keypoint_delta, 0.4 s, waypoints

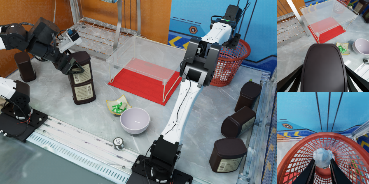R 391 629 995, 33 68 65, 88 3 -48, 33. L -242 612 818, 62 69 37, 51 0 -86, 94. Camera 807, 0 68 73, 100 0 0

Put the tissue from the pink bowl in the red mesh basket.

R501498502532498486473496518 L501501500502499496497498504
